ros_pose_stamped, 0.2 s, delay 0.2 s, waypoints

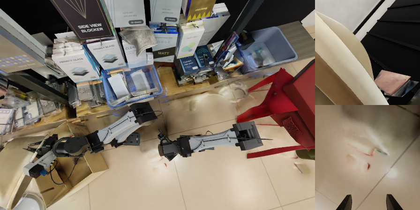R -71 -52 165, -23 23 -95, 64 -70 -33, 46. L -69 495 502, -1 94 33, 71 -23 67, 5. Camera -39 9 1031, 29 2 -96, 5 -100 0
right_pose: {position: {x: -0.0708, y: -0.0521, z: 0.1650}, orientation: {x: -0.919, y: -0.357, z: 0.065, w: 0.153}}
right_gripper: {position: 0.0460}
left_pose: {position: {x: -0.0691, y: 0.4952, z: 0.5018}, orientation: {x: -0.220, y: -0.536, z: -0.752, w: 0.314}}
left_gripper: {position: 0.0049}

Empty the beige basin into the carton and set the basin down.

right_pose: {position: {x: -0.0707, y: -0.0518, z: 0.1650}, orientation: {x: -0.918, y: -0.360, z: 0.065, w: 0.153}}
right_gripper: {position: 0.0464}
left_pose: {position: {x: -0.0670, y: 0.4836, z: 0.5131}, orientation: {x: -0.219, y: -0.512, z: -0.765, w: 0.324}}
left_gripper: {position: 0.0000}
